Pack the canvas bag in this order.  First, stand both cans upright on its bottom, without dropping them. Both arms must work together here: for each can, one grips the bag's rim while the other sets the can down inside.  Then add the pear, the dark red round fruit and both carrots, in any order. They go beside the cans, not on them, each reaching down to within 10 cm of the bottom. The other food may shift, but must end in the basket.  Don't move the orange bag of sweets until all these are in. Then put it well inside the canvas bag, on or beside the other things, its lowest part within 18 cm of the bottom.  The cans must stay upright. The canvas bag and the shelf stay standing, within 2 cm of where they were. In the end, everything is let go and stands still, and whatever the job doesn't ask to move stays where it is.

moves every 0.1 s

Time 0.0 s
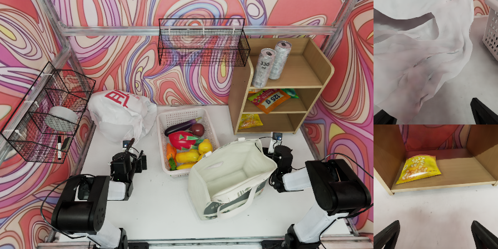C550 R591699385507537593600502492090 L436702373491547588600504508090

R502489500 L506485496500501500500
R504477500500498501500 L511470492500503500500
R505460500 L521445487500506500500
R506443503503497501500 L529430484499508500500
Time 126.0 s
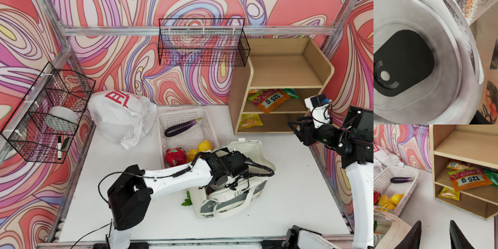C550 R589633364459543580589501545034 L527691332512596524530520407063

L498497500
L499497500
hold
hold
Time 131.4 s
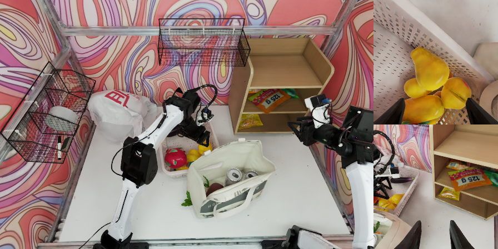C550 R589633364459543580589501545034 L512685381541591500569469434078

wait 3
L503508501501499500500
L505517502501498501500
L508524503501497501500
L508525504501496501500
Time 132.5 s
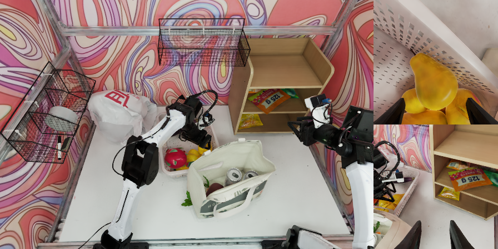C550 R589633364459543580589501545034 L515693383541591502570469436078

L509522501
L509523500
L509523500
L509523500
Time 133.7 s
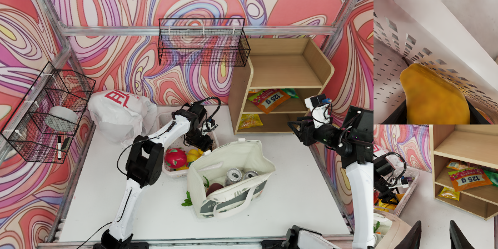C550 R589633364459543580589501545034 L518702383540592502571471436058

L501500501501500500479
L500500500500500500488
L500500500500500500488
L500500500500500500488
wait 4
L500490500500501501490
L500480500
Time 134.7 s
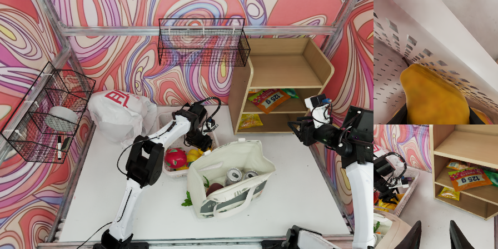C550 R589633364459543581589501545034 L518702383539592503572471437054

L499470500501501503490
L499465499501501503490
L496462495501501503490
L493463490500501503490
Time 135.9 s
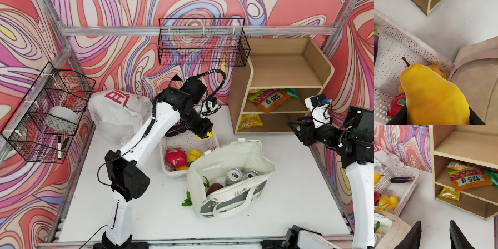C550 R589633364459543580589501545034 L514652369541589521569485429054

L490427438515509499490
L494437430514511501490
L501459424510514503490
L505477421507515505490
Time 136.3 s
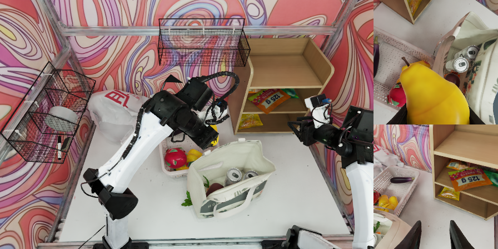C550 R589633364459543580589501545034 L516636346544586525558494419054

L505495433504513506490
L504502449503509505490
L499500475503503503490
L495494492504499500490
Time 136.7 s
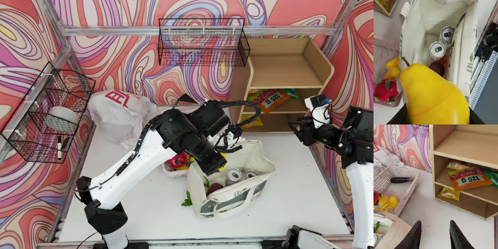C550 R589633364459543580589501545034 L520638329541589519547498412054

L494488501504498497490
L494488502503498497490
L495487501503498496490
L495487501503498496490
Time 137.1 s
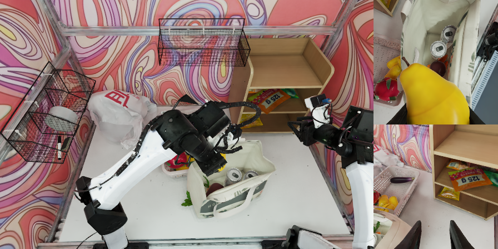C550 R589633364459543580589501545034 L519638329540589520548499412054

L495487501503499496490
L497491502502499497490
L500496502
L502500502
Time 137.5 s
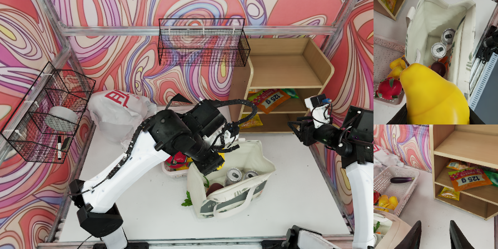C550 R589633364459543580589501545034 L518635328543587523548499412054

L502501502
L502501502
L502501501
L502502501
L502502501
L501502501
L501502501
L501502501
L501502501
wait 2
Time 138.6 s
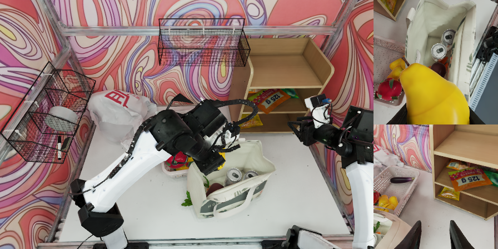C550 R589633364459543581589501545034 L519635329543587523548499412054

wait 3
L503513499500501505490
L507527498499502511490
L511545497498502518490
L513560496498503523490
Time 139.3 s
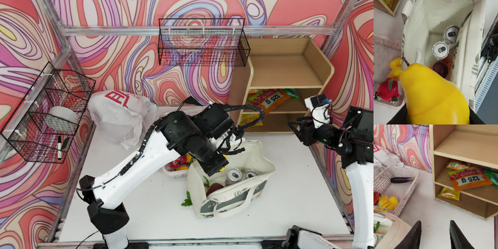C550 R589633364459543581589501545034 L522643330535591522547503412054

L509565495498501526490
L503563497499498527490
L497552500501496524490
L490545501502495522490
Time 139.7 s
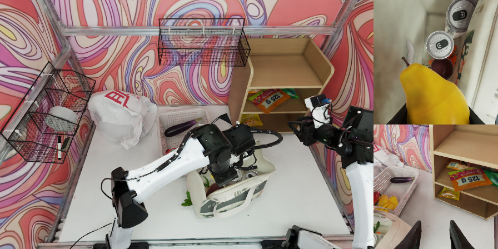C550 R589633364459543581589501545034 L526661330513597520546512412054

L484536501502496519490
L482530501502496517490
L482527500502497515490
L482526499501497514490
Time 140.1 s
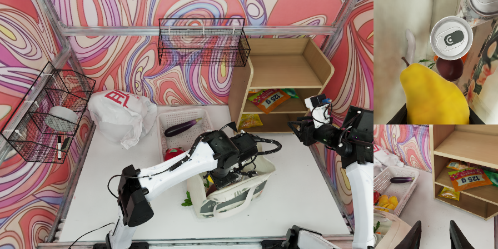C550 R589633364459543581589501545034 L524669332501597523548520414054

L482527498501498513490
L483526498501498513490
L483526497502498512490
L483525496502499511490
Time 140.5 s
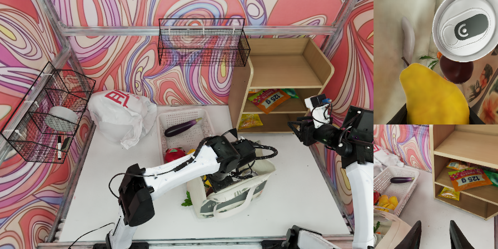C550 R589633364459543581589501545034 L521676332492597523548524416054

L482524495503499511490
L483520494503499510490
L486511494503500508490
L489504494502500506490
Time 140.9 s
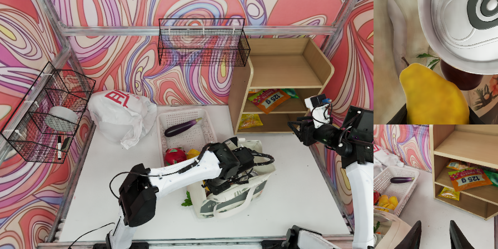C550 R589633364459543581589501545034 L519682332487596525548528417054

L490500495501500505490
L489500494501500505490
L489500494500501505490
L488500494500501506490
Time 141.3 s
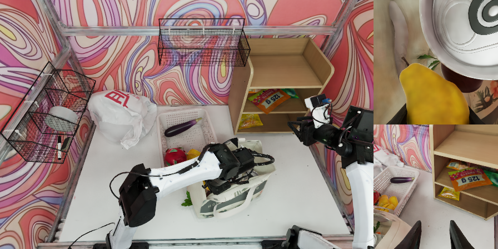C550 R589633364459543581589501545034 L519683332486596526548529417054

L489499494500501505490
L491498495500501504490
L493498496
L495496498
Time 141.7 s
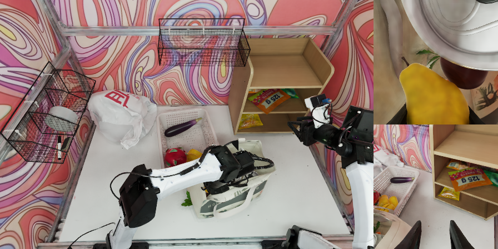C550 R589633364459543580589501545034 L517683331483595526546531417054

L497496499
L499496500
L500498500
hold
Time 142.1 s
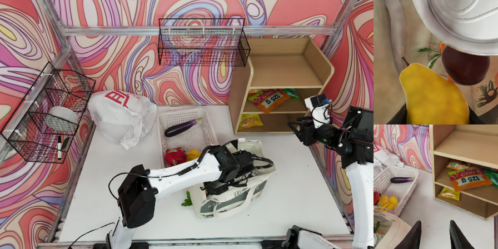C550 R589633364459543581589501545034 L516682331483595526546531417054

hold
hold
R501505505503500494500 L501500500500500500514
R501511510505500488500 L501500500500500500514
R503520518508501479500 L501500500500500500510
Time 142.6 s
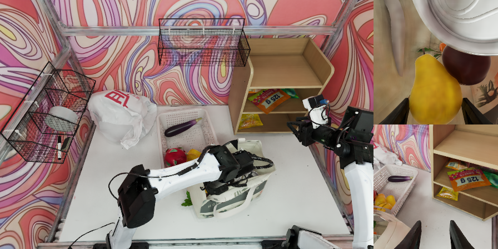C550 R589635366461544581589496545034 L516682331483595526546531417066

R503525523511501471500
R506525527515501466500
R510522530518502463500
R512518531520502462500 L502491499
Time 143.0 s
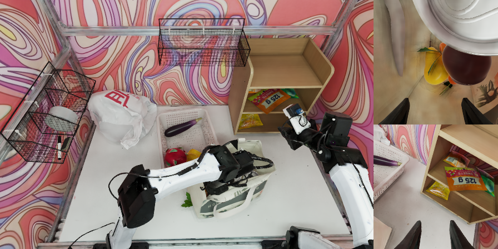C550 R588647372471547583582467547034 L516682331482595526546531417066

R513516533520502462500 L502483498
R512515534520502462500 L505474498500500497500
R512517535520502462500 L506471498500500495500
R511517535520502462495 L506470497499501492500
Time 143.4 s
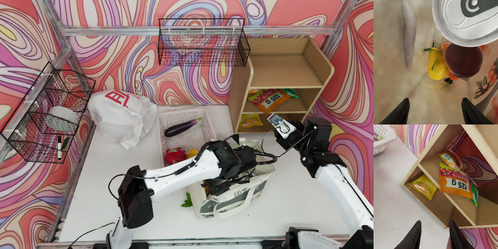C550 R588657380484543589563435543033 L518675331486595528547531417066

R511514534521502462495 L508468497499502489500
R510510534522502462500 L509464495498502486500
R509508533523502462500 L511461494498503484500
R508506532523502462500 L509456491498503481493
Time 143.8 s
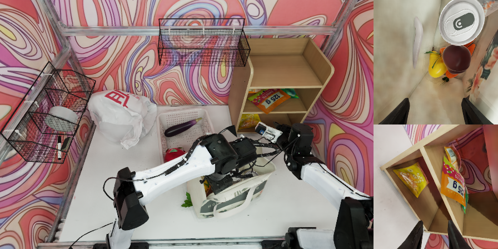C550 R589668389494535594535413535029 L520665330498596529550526418065

R508505531523502463500 L506453489498503479493
R507498526522502468500 L492446488498503473487
R506492521521501473500 L480439489499503468490
R505483512517502482500 L462442491501503466493
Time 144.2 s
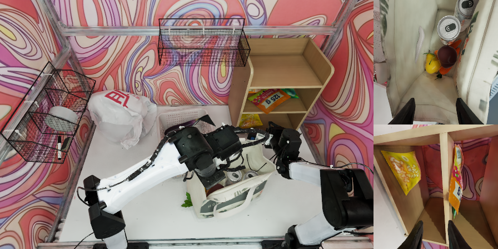C550 R590675397501523597507403523029 L513648325521594528555513417051

R504480506514502489500 L452449495503503467500
R503482502510502494500 L460465498504504473500
R502489501507502497500 L473475500505506478500
R502495500504502498500 L497486503504507486500
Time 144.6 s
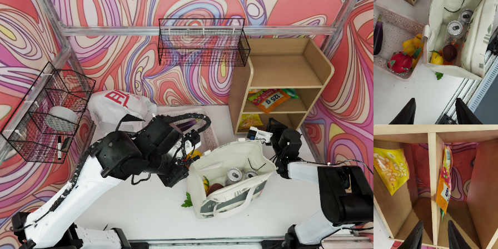C550 R590670398501515599501401515029 L493636322542584534560502420050

R502498499503502499500 L511494505502508491500
L519497507502507494500
L518498508502506495500
L517499508502505496500
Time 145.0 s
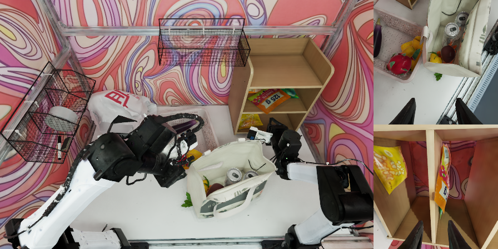C550 R590670398503513599500401513029 L493636322546583532557501418050

L516498508502504496500
L514499508501503496500
L510498506501502497500
L505498504
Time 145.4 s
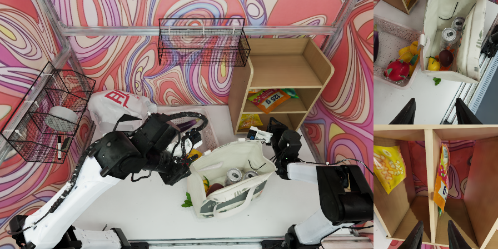C550 R590670398503512599500401512029 L496636324549581531554500416050

L502498502
hold
hold
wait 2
R500503512
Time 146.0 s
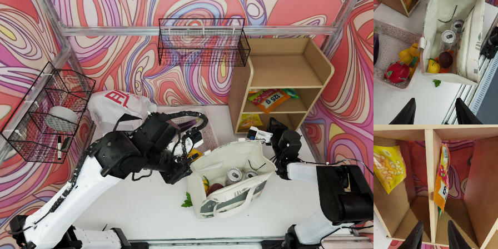C550 R590670398503512599500401512029 L497635324550581532554500416050

R500504523
R500502530
R501491531
R502486526504500500500
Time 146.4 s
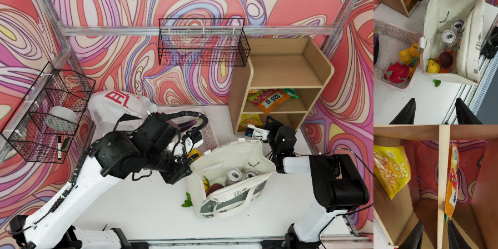C550 R590675405503516599500401516029 L497635324550581532554500416050

R503487524503500500500
R503491522
R502493521
R501494515
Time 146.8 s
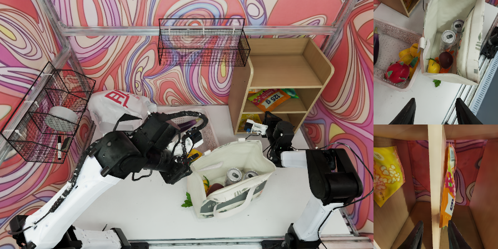C550 R590674411503514599500401514029 L497635324550581532554500416050

R501494510
R501493506
R501493506
R501493506501499500471
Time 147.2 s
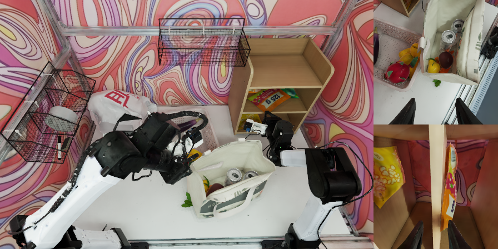C550 R590673412503514599500401514020 L497635324550581532554500416050

R501493505501499500471
R501496504500499500489
hold
hold
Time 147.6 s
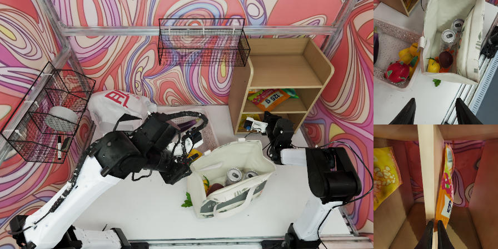C550 R590672413502513599500401513004 L497635324550581531554499416050

hold
hold
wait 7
R500494495
R500489490
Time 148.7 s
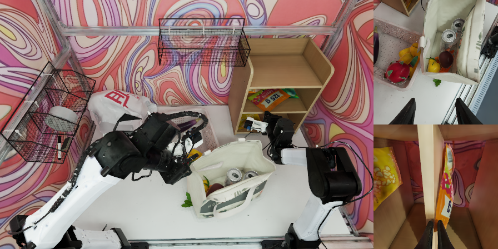C550 R590672413502513599500401514004 L497635324550581532554500416050

R500484485
R500479480
R500480482
R500482487503501500496
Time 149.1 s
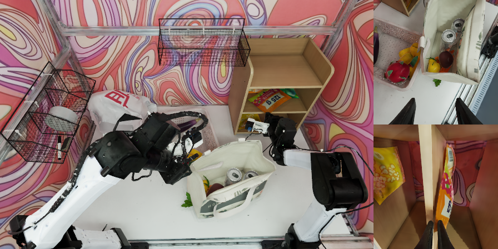C550 R590671410502518598499402518004 L497635324550581532554500416050

R500483492505501500496
R500484493505501500496
R500483493506501500496
R500483493506501500496
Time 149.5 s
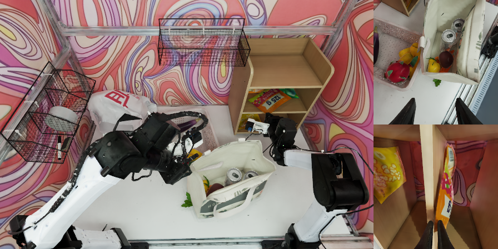C550 R590671409502518598499402518004 L497635324550581532554500416050

R499483495506501500496
R499483497506500500496
R500485500505500501496
R500489500504500501496
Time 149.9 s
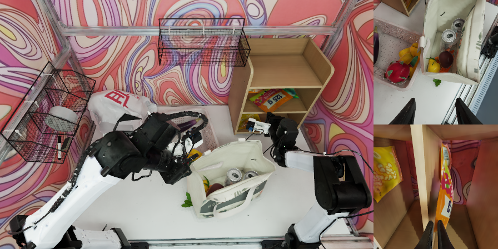C550 R590668408502515599500401515004 L497635324550581532554500416050

R499494500
R499497501
hold
hold
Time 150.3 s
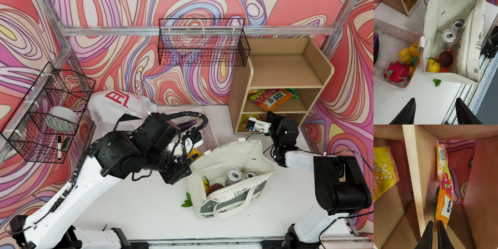C550 R590667408502513599500401513004 L497635324550581532554500416050

hold
R505495490499498501496 L488492498503500495500
R510490479499496501496 L476486496506500491500
R516484463498492502497 L468480494508501487500
R520481454497490503496 L470476492510503486500
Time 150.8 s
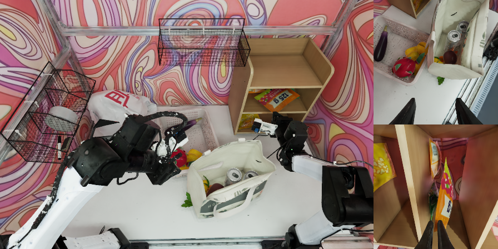C550 R595660400501510599501401510004 L487632323553575538559499419050

R516480444494486505496 L487483494508505490500
R508483437490483506496 L501493497504507494500
R492484434485481510496 L510500499501507497500
R479487434481481514497 L511502502501506498500
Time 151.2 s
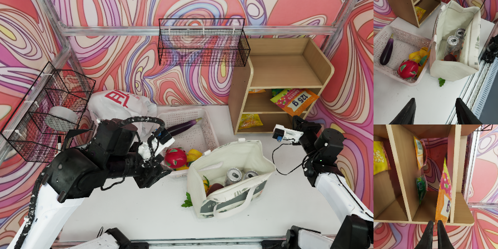C550 R602646380492510599504401510004 L483628321559570541557500418050

R463484439478482519497 L509501503501504499500
R455474444477484522497 L508500503501504499500
R449466451474485525497 L507499502501503499500
R446462454472487527497 L504499501
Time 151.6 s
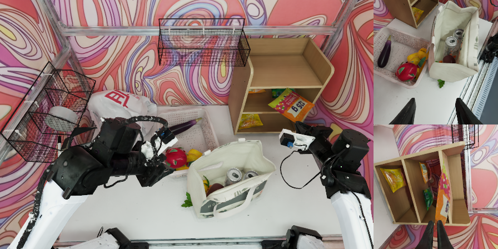C550 R591630363477519595519405524003 L485629322560570539555500417050

R442466456468486528497 L502499500
R444480458461488528497
R446492460455489527497
R448498463452489524498
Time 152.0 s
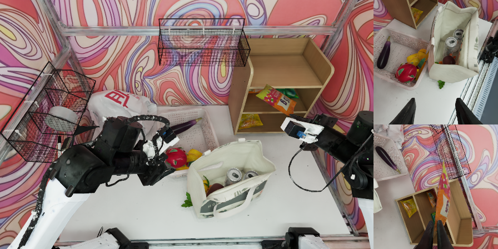C550 R572609349455528585534417545003 L485629323560569539555500416050

R451505462450491521498
R453507458450492518498
R453511453450493516498
R455515451451494514498
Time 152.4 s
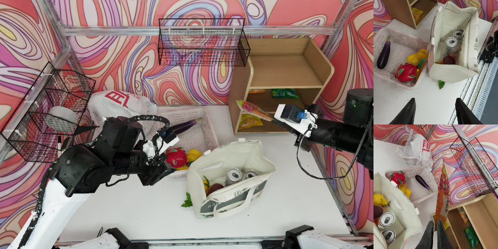C550 R555602338436544563537447576003 L485629323560569539555500416050

R457523449451496512498
R460527448451498511498
R468529457456501507498
R474528467462504504498
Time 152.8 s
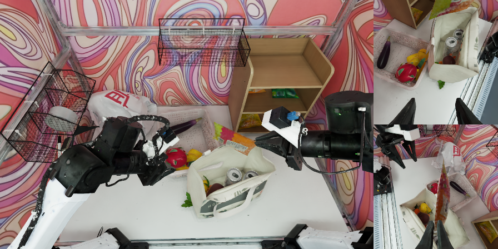C550 R541604321425554538534483592003 L485629323560569539555500416050

R486522484473505500498
R493518495482505498498
R498517501487504496498
R498516502490502495498
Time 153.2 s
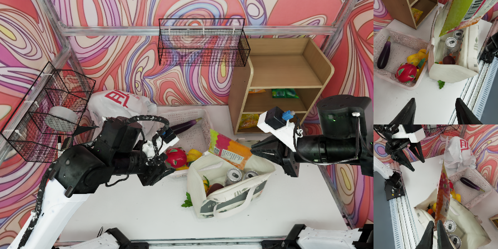C550 R539605318424556533538497593003 L485629323560569539555500416050

R498515501492501495498
R498515501493500495498
R499512500494500495498
R500508499496500497498
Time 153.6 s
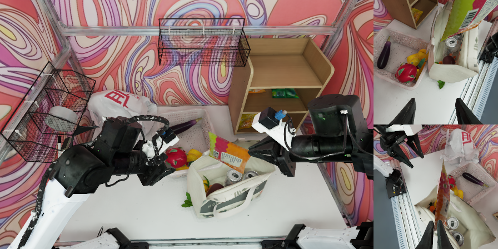C550 R538609319426560530539500592003 L485629323560569539555500416050

R501504498
R501500498
R501499499
R500498499
R500498499
R500498499
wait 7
R500514499500498501498
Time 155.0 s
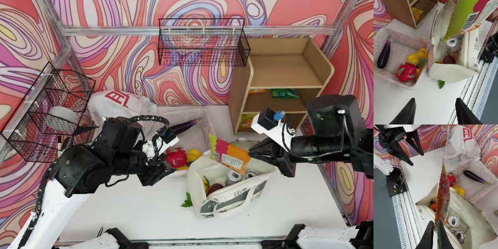C550 R539610318427561530539501592003 L485629322560570539555500416050

R501528497500496502498
R501547498500494503498
R498552500502492505498
R493553505504492506498
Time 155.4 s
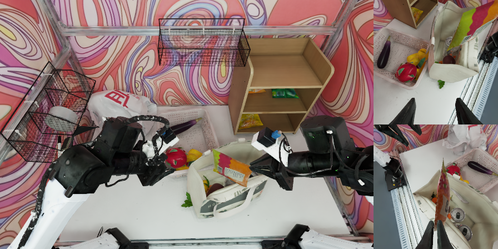C550 R543627316427563527538505592003 L485629322560570539555500416050

R490552507506492507498
R488546508506493507498
R489542508506494507498
R490530507505495507498
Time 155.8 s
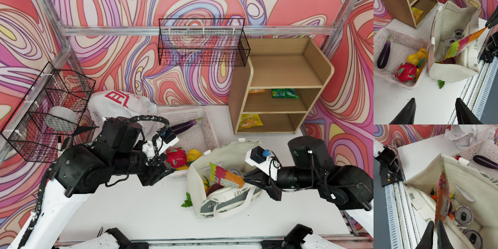C550 R542645317425561526536505593003 L485629322560570539555500416050

R491524505505495506498
R492517504504496505498
R493514502503496504498
R494509501502496503498
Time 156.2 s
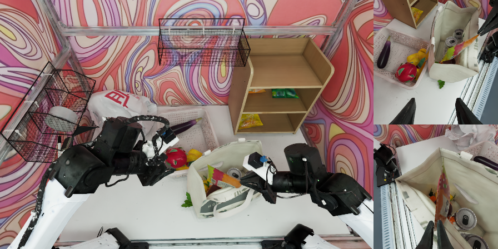C550 R541650318423558527535504594003 L485629322560570539555500416050

R495506501501496502498
R495504500501496501498
R496504499500497501498
R497505499500497501498
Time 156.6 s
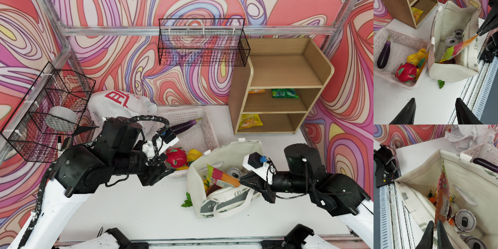C550 R541650319422556527534503594003 L485629322560570539555500416050

R497505499500497500498
R497505499
R498503499
R499502499
